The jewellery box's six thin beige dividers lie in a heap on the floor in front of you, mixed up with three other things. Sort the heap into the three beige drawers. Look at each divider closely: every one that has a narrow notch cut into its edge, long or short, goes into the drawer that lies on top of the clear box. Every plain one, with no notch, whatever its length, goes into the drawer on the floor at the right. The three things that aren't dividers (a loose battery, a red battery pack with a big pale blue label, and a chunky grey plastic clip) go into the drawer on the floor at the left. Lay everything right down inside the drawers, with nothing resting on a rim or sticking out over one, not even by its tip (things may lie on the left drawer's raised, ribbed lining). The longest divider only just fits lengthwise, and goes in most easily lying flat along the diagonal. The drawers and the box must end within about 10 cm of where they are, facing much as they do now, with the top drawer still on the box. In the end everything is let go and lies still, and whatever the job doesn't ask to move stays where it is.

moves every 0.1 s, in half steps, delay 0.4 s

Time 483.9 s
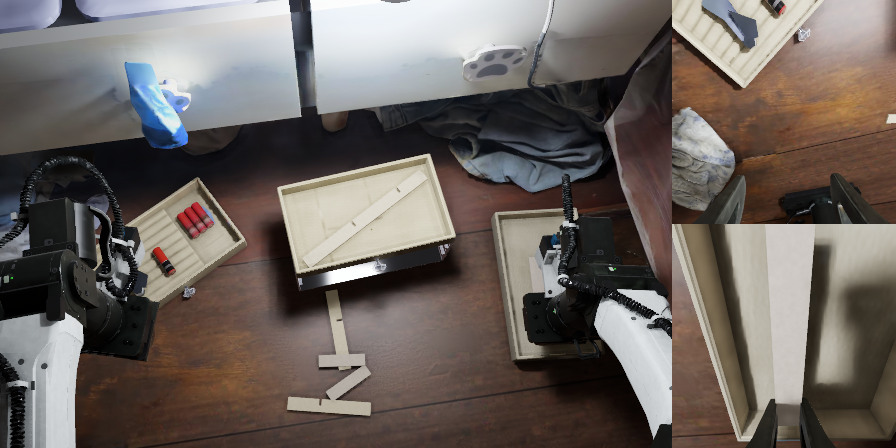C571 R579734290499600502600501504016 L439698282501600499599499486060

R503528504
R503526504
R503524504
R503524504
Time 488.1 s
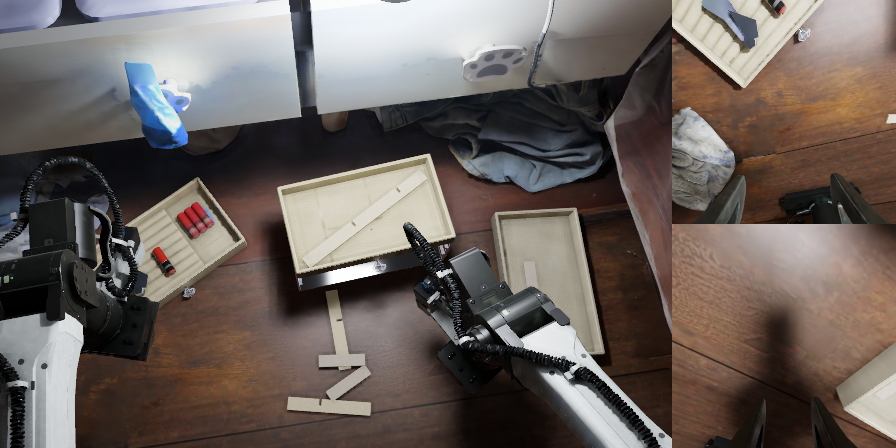C571 R549726277499600499574501568034 L439698282501600499599499486060

R422490509504464500500
R419488516504462500500
R425488517504464502500
R421490517504462502500
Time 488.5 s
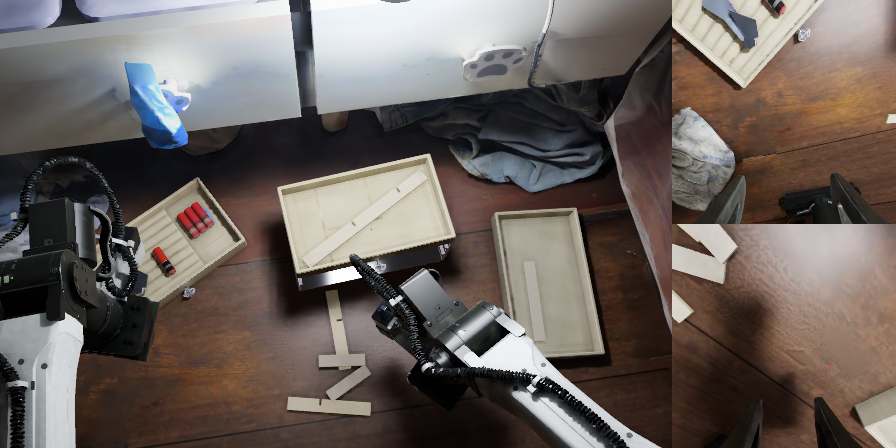C571 R539727273500600498559502581038 L439698282501600499599499486060

R419490516504460502500
R424490515504462500500
R424492511502462500500
R433492508502462500500
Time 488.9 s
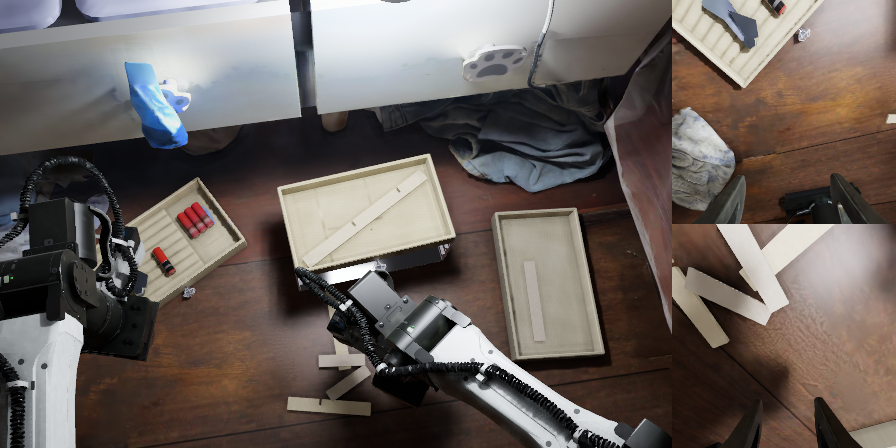C571 R527728275501600498543502590038 L439698282501600499599499486060

R435492508500464498500
R455490503500472498500
R466496498499476496500
R474500495499478496500
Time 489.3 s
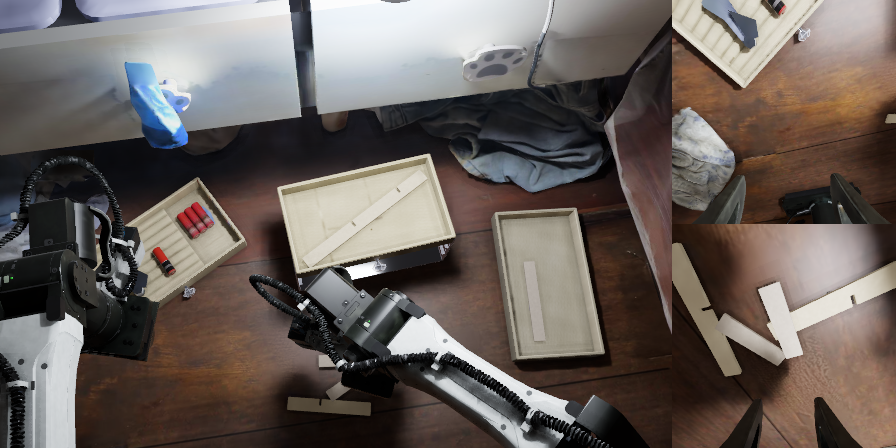C571 R516729278499600499526501597038 L439698282501600499599499486060

R472502495499478496500
R474500495498480498500
R476498495500482498500
R476496497500484498500
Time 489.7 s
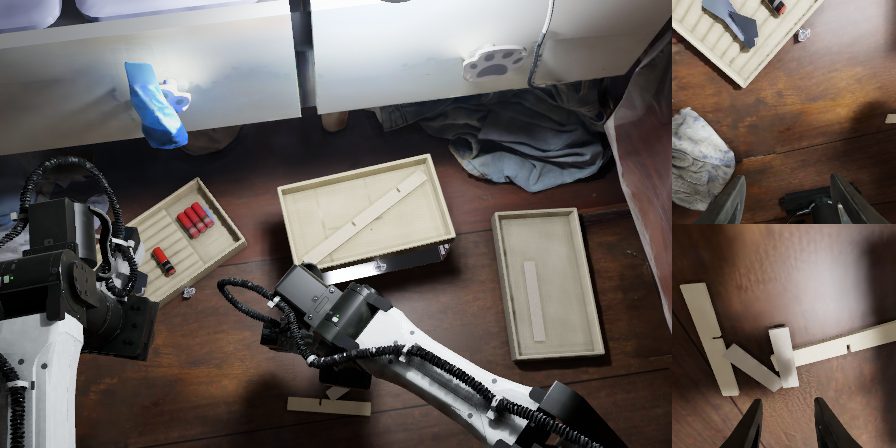C571 R508730280499600499513501599038 L439698282501600499599499486060

R474496497500484498500
R476496497500486498500
R482496496500488498500
R489496495500492498500
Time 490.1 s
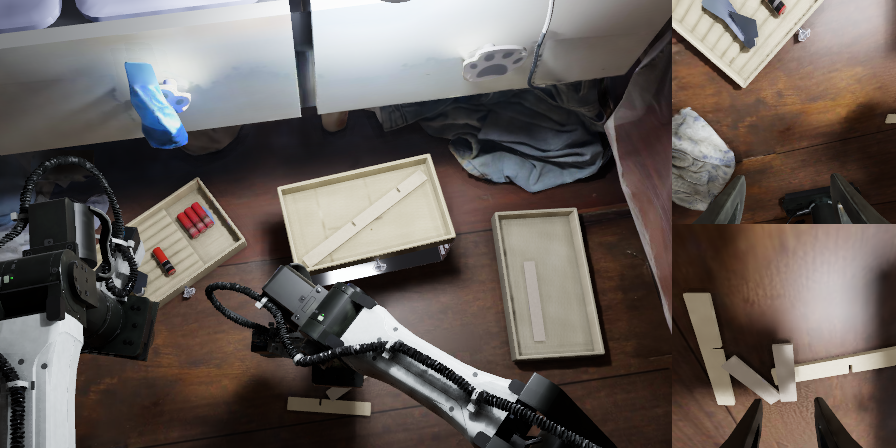C571 R505732280500600498505502600038 L439698282501600499599499486060

R491494495500494498500
R491492495
R491492495
R491492495
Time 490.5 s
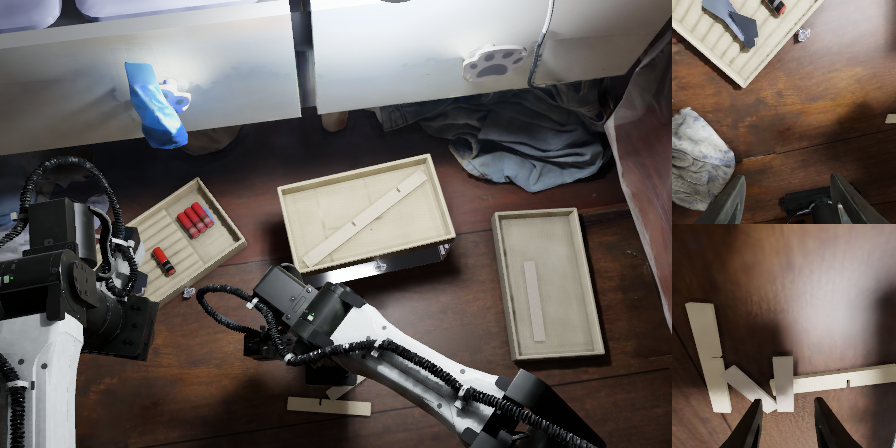C571 R503733280500600498500502600038 L439698282501600499599499486060

R491492495
R495492495
R500494496
R504498497
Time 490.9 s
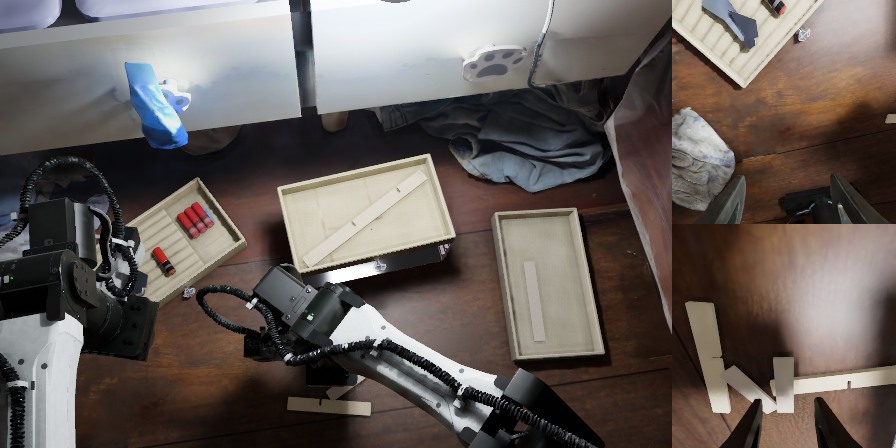C571 R503733280500600498499502600038 L439698282501600499599499486060

R504498497
R504498499
R504498499
R504498499
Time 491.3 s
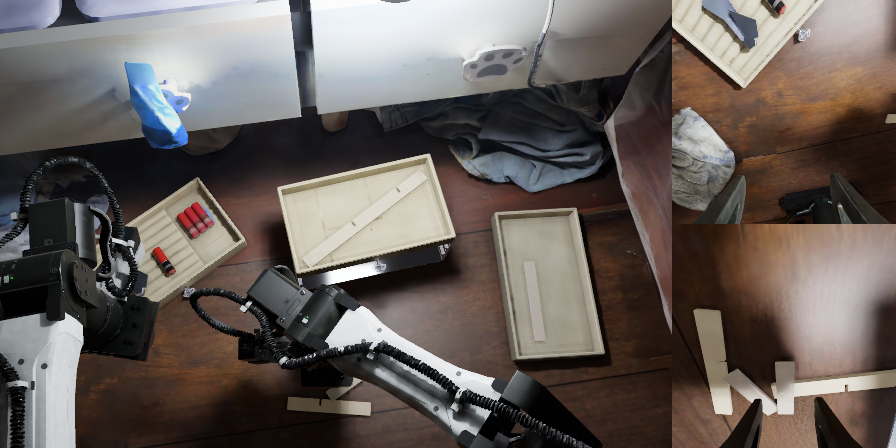C571 R501732280500600499497501600038 L439698282501600499599499486060

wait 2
R502512496
R503526494
R502542496
R502554496
R502558498
R498556500
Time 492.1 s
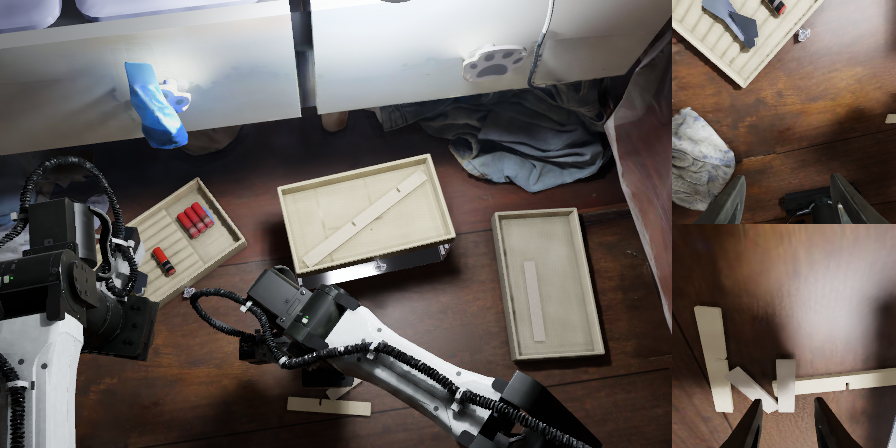C571 R502732280500600498497502600038 L439698282501600499599499486060

R496548501
R494544503503502504500
R496540501
R496544501
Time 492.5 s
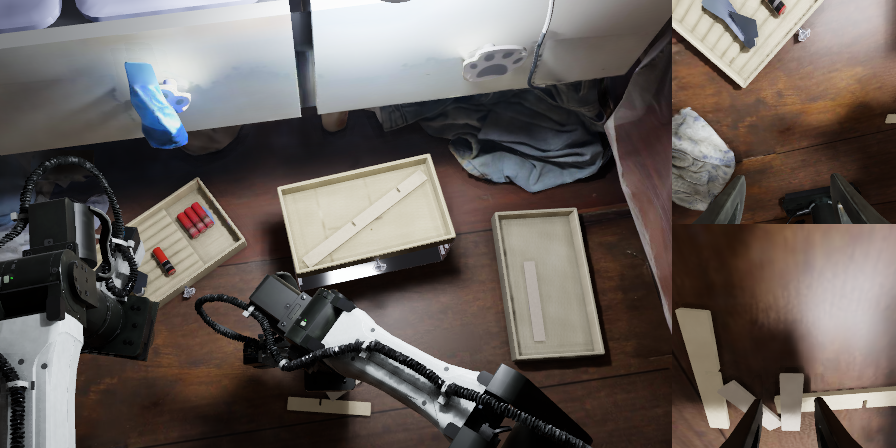C571 R503738279503600497497503600038 L439698282501600499599499486060

R500538498500502502495
R502538496500502502495
R504538497498502502490
R505538495498502502490
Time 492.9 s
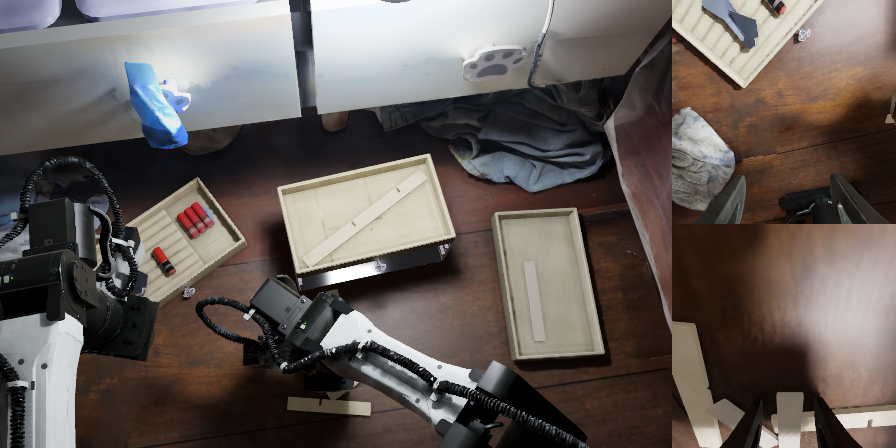C571 R502741279502600498497502600038 L439698282501600499599499486060

R505538495498502502490
R507538495498502500490
R507536495498502500490
R507538493496502500491
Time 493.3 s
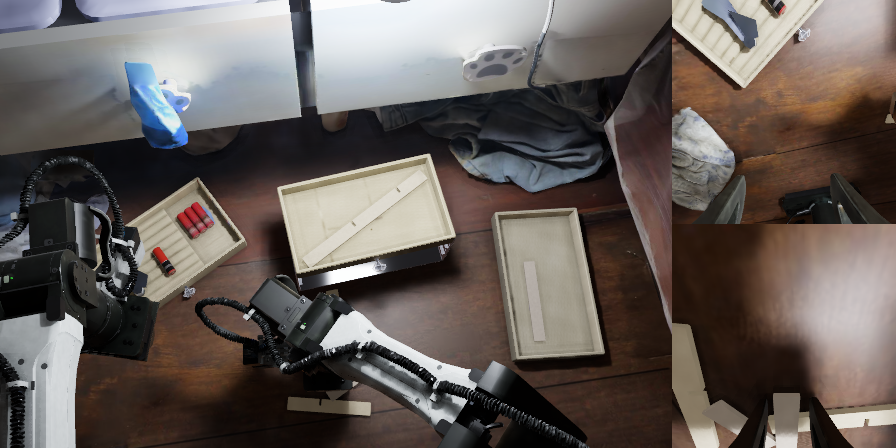C571 R502741280501600500497500600028 L439698282501600499599499486060

R507538493496502500492
R507538493496502500495
R507538493496502500495
R509508495496502500505
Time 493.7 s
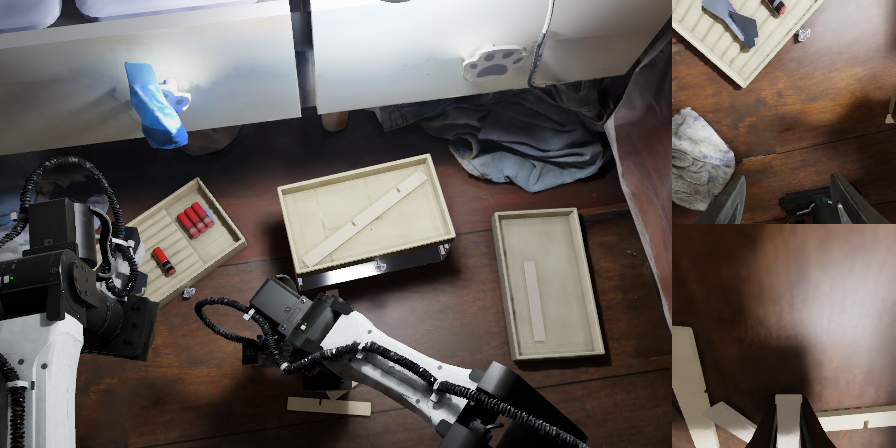C571 R501741280501600500497500600016 L439698282501600499599499486060

R509480495
R507454495
R505426495
R502428498
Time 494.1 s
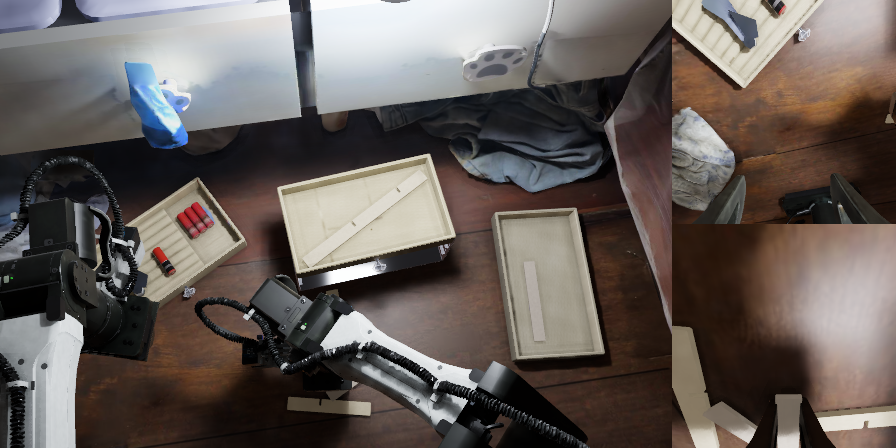C571 R501741280501600500497500600016 L439698282501600499599499486060

R504440499
R507454495
R504462497501502506500
R500464500503502508500
R496464501505502509500
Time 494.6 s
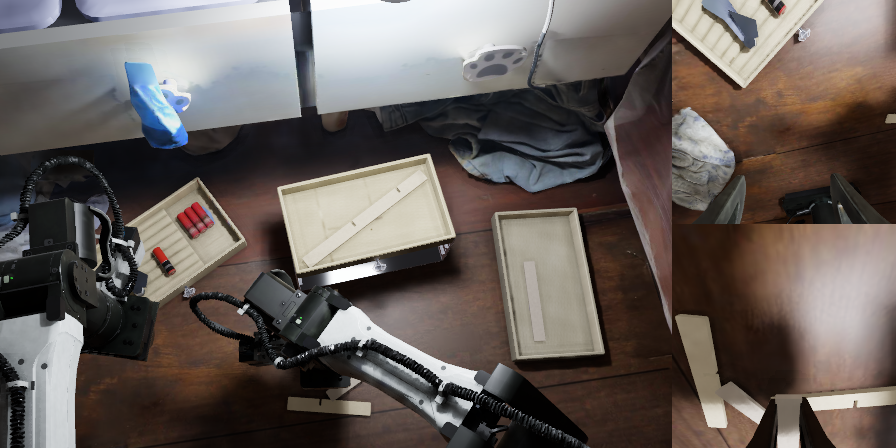C571 R501736280503600498497502600016 L439698282501600499599499486060

R496464503505502509500
R496464503505502509500
R496464501505502509500
R496464501505502511500
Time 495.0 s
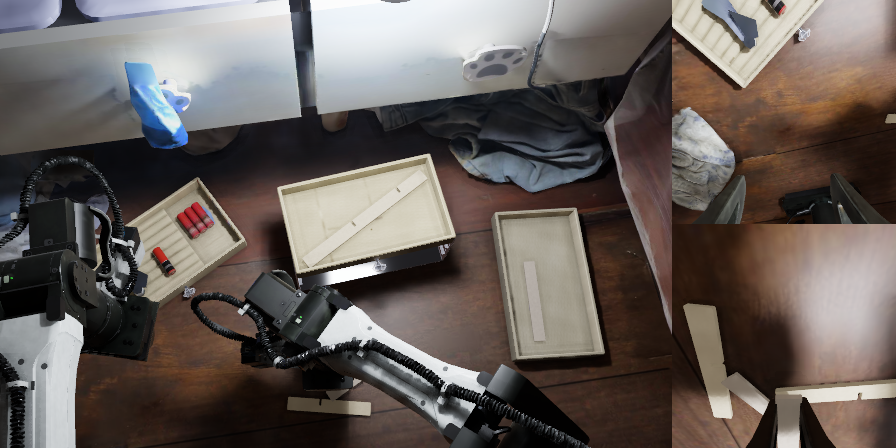C571 R503735279505600497497503600016 L439698282501600499599499486060

R494464501505502511500
R494464501505502511500
R496466501503502508500
R496466501503502508500
R496466501503502508500
R494466503505502509500
R496466503505502509500
R496470503505502509500
R496474503503502508500
R496478501503502506500
R496478501503502506500
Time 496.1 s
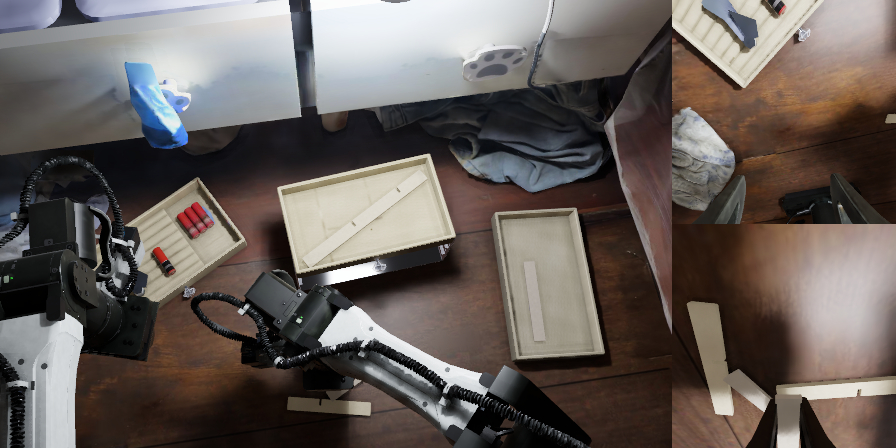C571 R503734279504600497497503600016 L439698282501600499599499486060

R496478503503502506500
R496478501503502506500
R496478501503502506500
R496478501503502506500
R496478501503502506500
R496478501503502506500
R498482502501502506500
R498488502
R500498500
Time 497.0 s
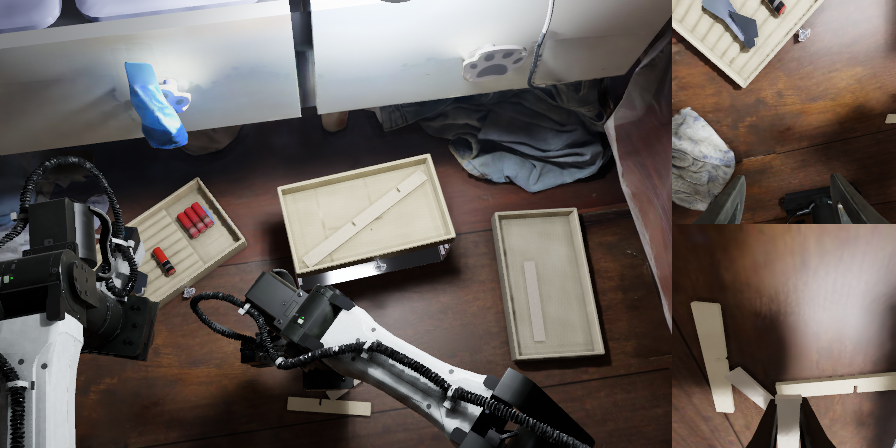C571 R503733279504600497497503600016 L439698282501600499599499486060

hold
hold
R528492499498504502500
R557484499
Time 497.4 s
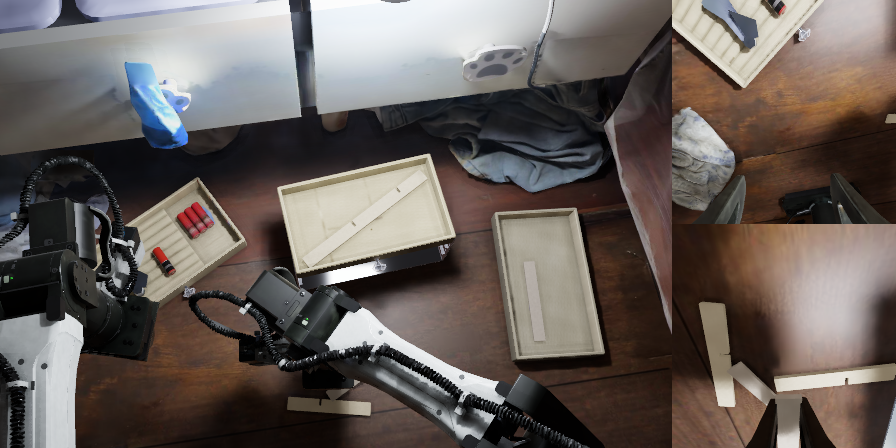C571 R502731280501600499497501600016 L439698282501600499599499486060

R569482496498504502500
R583488498498504502500
R585502496
R594510493496502500500
R569512498
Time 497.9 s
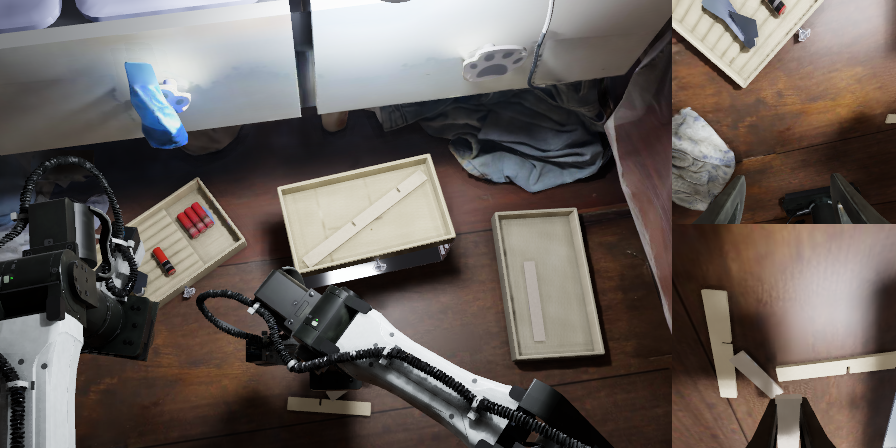C571 R506728279500600500498500600016 L439698282501600499599499486060

R564510502
R566510504500498504500
R580510502500500504500
R562510504
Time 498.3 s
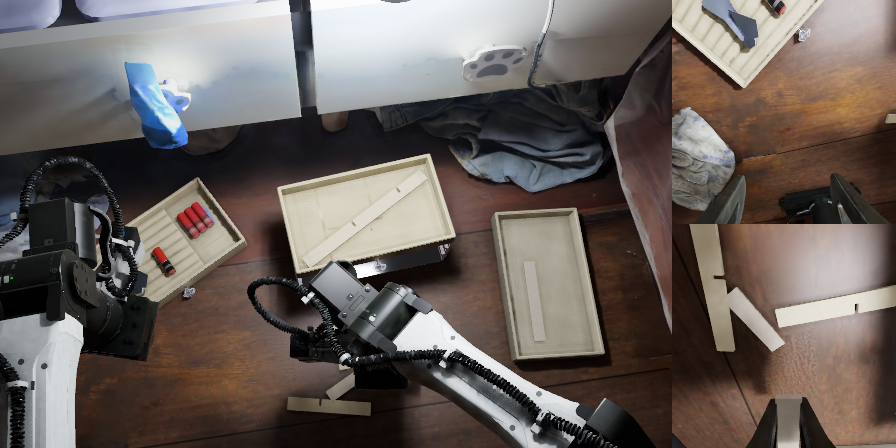C571 R521726279501600499502501600016 L439698282501600499599499486060

R562508508499498506500
R565512512
R581512514500500504500
R562512508
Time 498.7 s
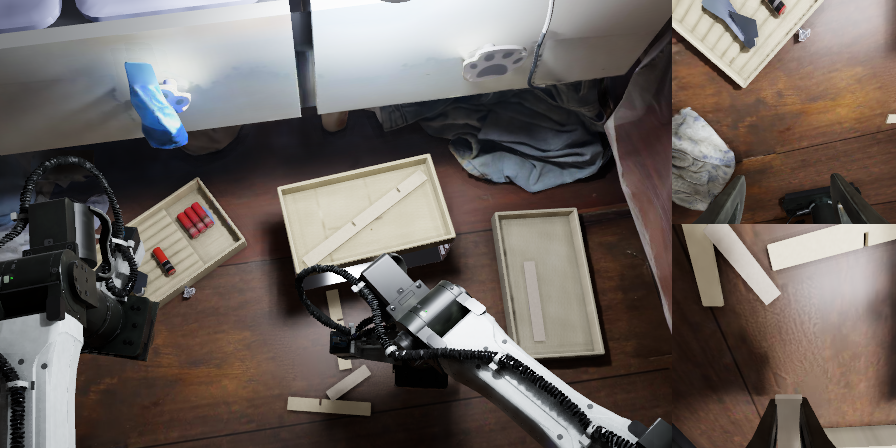C571 R533725279501600499505501600016 L439698282501600499599499486060

R559510511500496504500
R564512518498494504500
R580514522498498504500
R563514514498496504500
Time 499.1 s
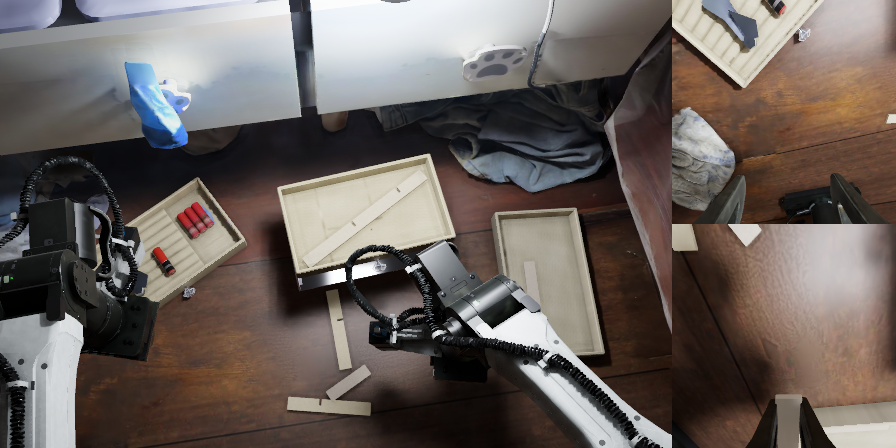C571 R545724281500600499509501600016 L439698282501600499599499486060

R559512511498492504500
R563510514497492506500
R574510517497496506500
R561510515497496506500
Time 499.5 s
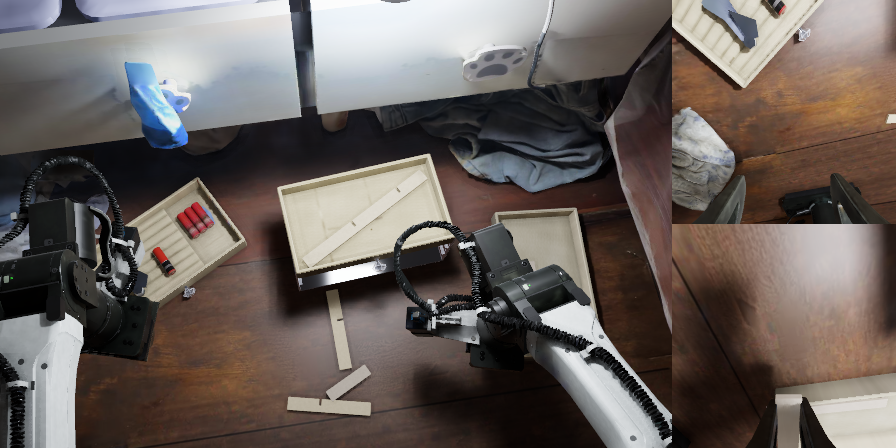C571 R557723285499600500512500599016 L439698282501600499599499486060

R552522516497494506500
R550534520497494506500
R553540525497496506500
R545544526497496506500
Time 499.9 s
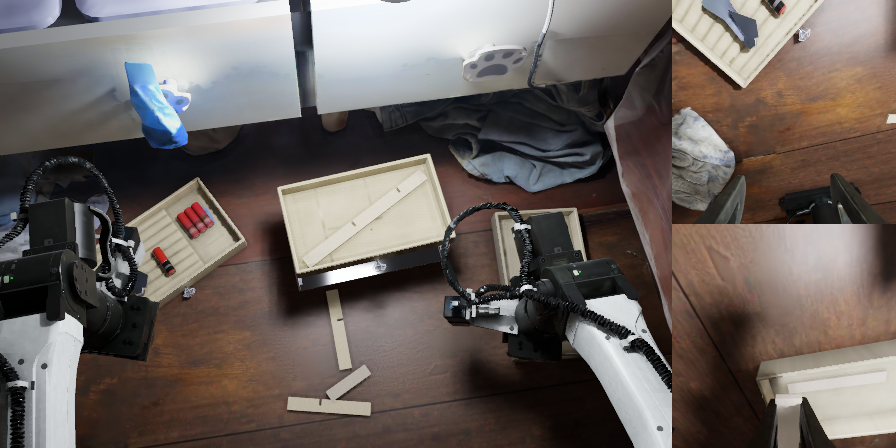C571 R568723288499600500514500599016 L439698282501600499599499486060

R522550519497494506500
R506552517499494506500
R497554512499494506500
R496558503497496506500
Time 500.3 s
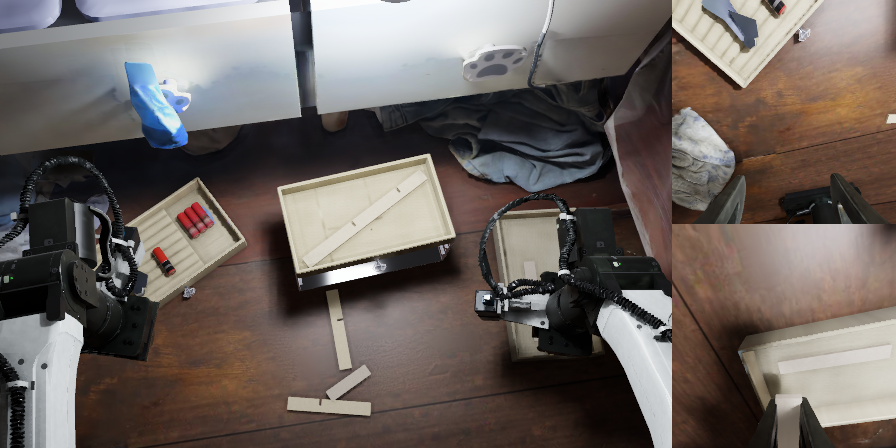C571 R578725290498600499515501599016 L439698282501600499599499486060

R496556498495498505500
R496552498495498505500
R496550498495500505500
R497550496495500505500
